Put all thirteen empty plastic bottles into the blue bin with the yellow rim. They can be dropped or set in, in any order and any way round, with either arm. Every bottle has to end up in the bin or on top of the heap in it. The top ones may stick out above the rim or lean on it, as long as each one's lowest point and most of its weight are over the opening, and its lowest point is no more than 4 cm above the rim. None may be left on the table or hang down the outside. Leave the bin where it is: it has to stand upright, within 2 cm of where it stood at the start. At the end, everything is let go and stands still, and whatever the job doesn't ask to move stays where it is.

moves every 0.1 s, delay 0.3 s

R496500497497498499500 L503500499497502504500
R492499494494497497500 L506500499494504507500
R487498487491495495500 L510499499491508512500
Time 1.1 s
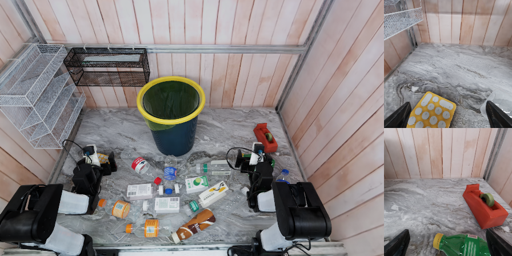C551 R563692372507519598600499494092 L401696370487525596599499514091

R483497483489493493500 L514495500490511516500
R479503478486491491500 L517497499488513518500
R478509475484489490500 L519502497486515520500
R477511472483488489500 L520505496485516520500
R477511471483487489500 L520506495485517520500
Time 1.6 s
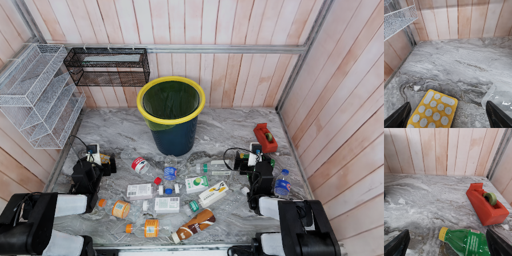C551 R558689367501526596600494500092 L403695370490532594599512507091

R475509471484485488500 L520505495485518520500
R475507471484485488500 L520503495486519520500
R475505470485484488500 L520502494486520519500
R476503469486483488500 L520502494487520519500
R478503470486483488500 L520502493487521518500
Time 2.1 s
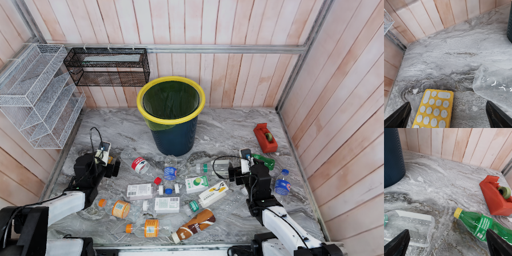C551 R549691357490543590597482519092 L408696369498547588593534484091

R477502470486482488500 L520502493488521518500
R477502470487481488500 L520500493488521517500
R478501470488481489500 L521500493488522517500
R479500470489481489500 L520500493489523516500
R479499470489480488500 L520503492488523516500
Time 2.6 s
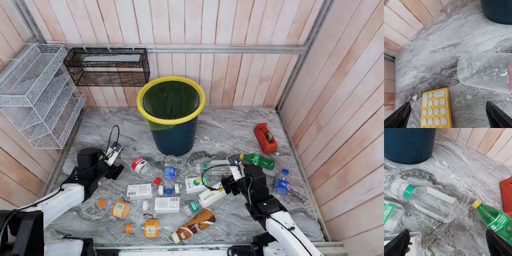C551 R539692346478558578586474543092 L414697367505560580576549458091

R478498471490479488500 L519506491487523515500
R479499471490479488500 L520507490487524515500
R480502471490479488500 L520506490488524514500
R480503471490478487500 L520506490488525514500
R480502471491478487500 L520506490488525513500
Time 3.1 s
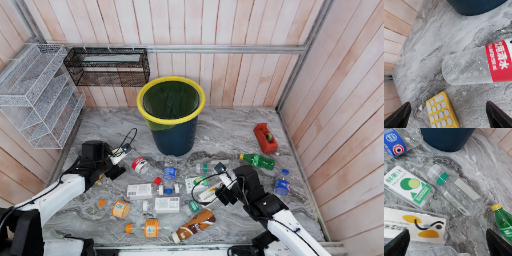C551 R530692336469571564568470567092 L420696367511571570552555435091

R480501471491477488500 L520505489488525513500
R482501471492477488500 L520505488488526512500
R483502471492477488500 L520505488488526511500
R482502471493477488500 L520505487488527510500
R482502471493477488500 L520506486488527510500
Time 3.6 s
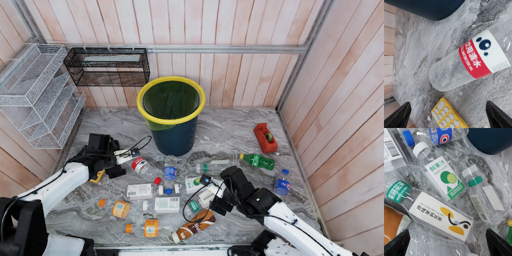C551 R521693326465582546541469586092 L426696366516581557522553418091

R482502471493477489500 L520505485488528509500
R483503472493477489500 L520505485488528508500
R483503471493477488500 L520505484487528508500
R483503471493476488500 L520505484487528507500
R483502470494476488500 L520505482487528506500
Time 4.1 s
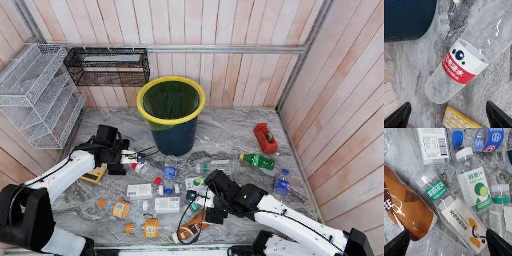C551 R512695316467590529508472596092 L432696365520588543489545412091

R484502471494477488500 L518505481487527505500
R491501478495483491500 L514505482489520504500
R494501481495485491500 L513505482489518503500
R496500481496486491500 L512505482490517502500
R495500481496486491500 L512504484490516501500
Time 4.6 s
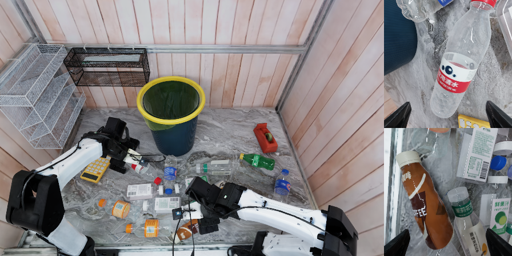C551 R503697307473595515476479595092 L437696365522593528459535416091

R497500483496489493500 L510503485491513501500
R500500486496491493500 L510503485491511500500
R501499487496492493500 L509503485492510500500
R500499487497492493500 L509503485492510500500
R500499487497492494500 L509503485492510500500
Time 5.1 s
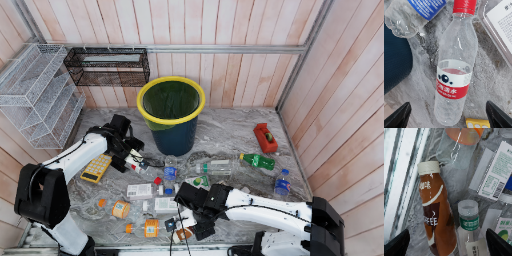C551 R500697303478597510462482591092 L439697364523595520445530422091

R501499487497492493500 L510503486491509500500
R502499488497493493500 L509503486492508499500
R504499491497494494500 L508503486492506499500
R506499493497496495500 L506503485493505499500
R507499494497498496500 L506503486493503499500
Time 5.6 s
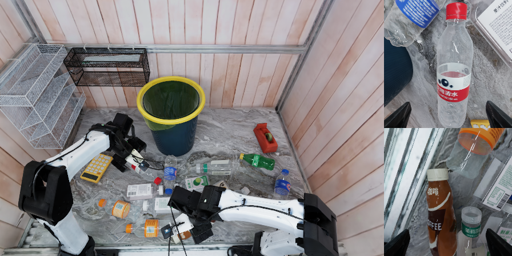C551 R497697300481598507454485587092 L441697363523596516438527426091

R507499494497498496500 L506503487493503499500
R506499494497499496500 L506503487493502499500
R506499494497499497500 L505502489494502499500
R505499495497499497500 L502501492496501499500
R504499496498499498500 L501500496
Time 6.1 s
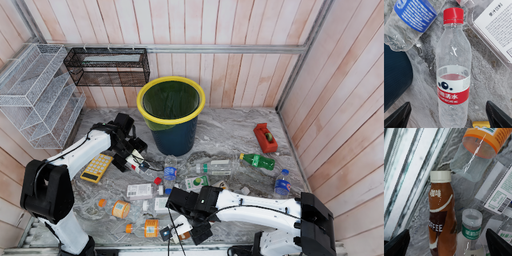C551 R497698299483598506451486586092 L442697362524596513436525427091

R502499497
hold
hold
hold
hold
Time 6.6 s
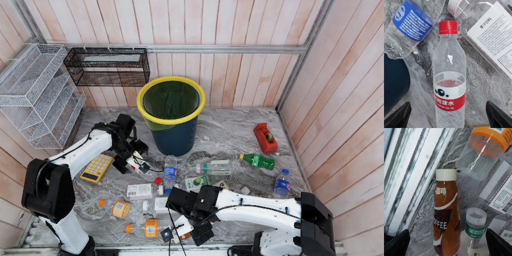C551 R498697298485599504450489586092 L443697360525597509435523427091

hold
L505510511505498499500
L511519522509497498500
L510519519508497498500
L509528511504497499500
L507533504501497500500
L506537498498498501500
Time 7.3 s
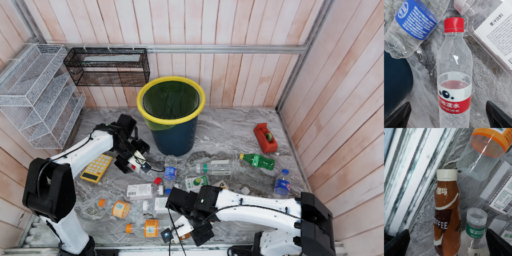C551 R498697298485599504450489586092 L445701363526596513436527428091

L505538495496499502500
L502529496497498502500
L501520496
L499512497500498501500
L498508498
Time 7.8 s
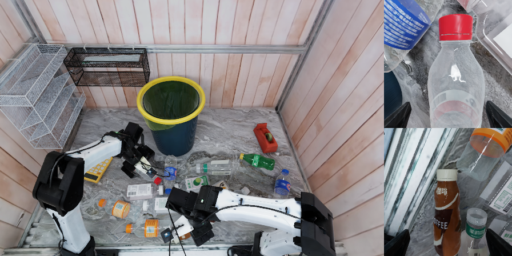C551 R498697298485599504450489586092 L448713362525596509436524427091

L498506499500498501460
L498506498499498502460
L497506497499498502465
L497506497499499502477
L497506497499499502477
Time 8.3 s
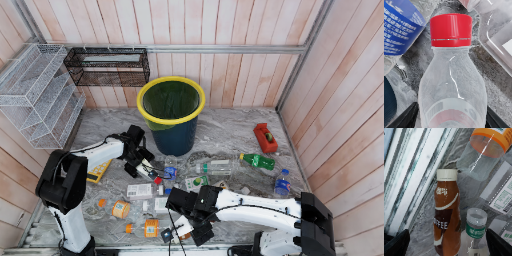C551 R498697298485599504450489586092 L448715362525596510436525427061

L497506497499499502477
L497495497
L496484496
L492472495502496499490
L488461496505493495490
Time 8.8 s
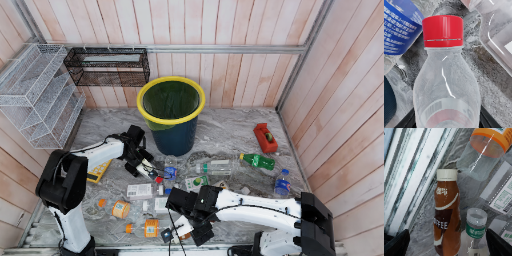C551 R498697298485599504450489586092 L448715362525596510437524427061

L487448496509490492490
L489440497512489491490
L493438497513488490490
L497441495512487489490
L498443493511486489490
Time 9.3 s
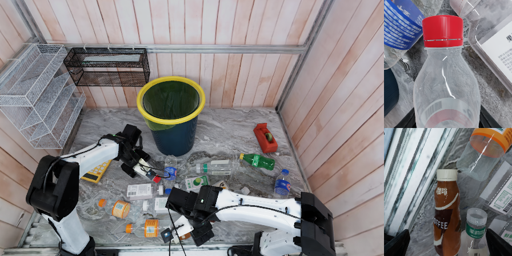C551 R498697298485599504450489586092 L445706359527595516443529423061

L498444493511486488490
L499443493511485488490
L498443493511485487490
L499443492511484486490
L500443492511485486490
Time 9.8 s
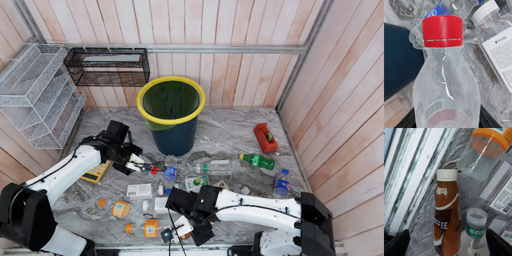C551 R498697298485599504450489586092 L444687356532589533459545420061

L500443492511485485490
L499442494511485485490
L499439497512484484490
L500435499513485483490
L500430502514485481490
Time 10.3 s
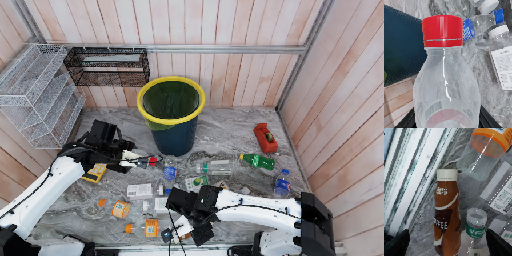C551 R498697298485599504450489586092 L444671352538580548482557420061

L500427504515486480490
L501427507516486480490
L502426509517487479490
L504425514518488479490
L504422517519488478490
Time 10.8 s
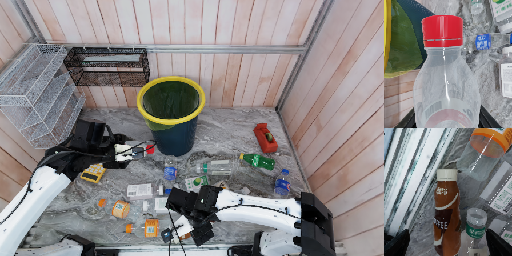C551 R498697298485599504450489586092 L444655351541569560507563423061

L505420520521489478490
L505419521522489477490
L505420523522490477490
L505420524522490477490
L505419524522491477490
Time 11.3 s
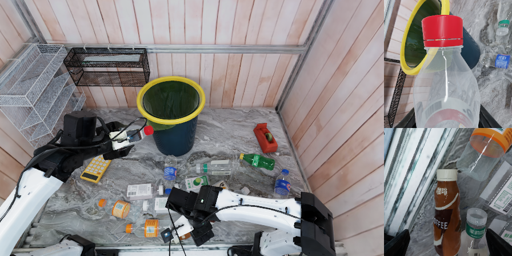C551 R498697298485599504450489586092 L447639356545553572530567432061

L505417523523492477490
L502428515520494482490
L502427515520494481490
L503424515521494480490
L505419519521494477490
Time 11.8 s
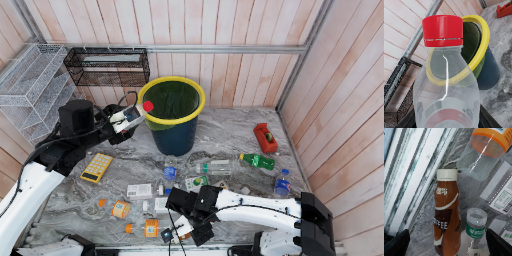C551 R498697298485599504450489586092 L450625365546535582550565444061

L501429513519495481490
L501427512519495480490
L503426514518495477490
L506421519518496474490
L510425523515497471490
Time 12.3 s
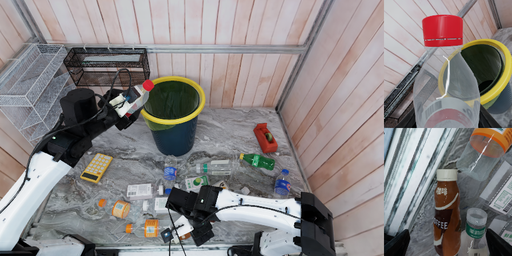C551 R498697298485599504450489586092 L454615372546521586564559451061

L511430524513498470490
L514438525510499468490
L514444524508499468490
L507449514509499475490
L505452510508499476490
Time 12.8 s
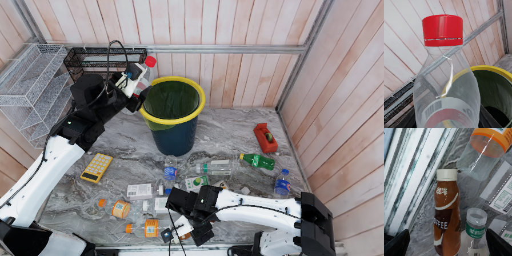C551 R498697298485599504450489586092 L461605386547507588579541455061

L503452507509500477490
L504451508509500478490
L501454504510500482490
L500457502510499484490
L499457499510499485490
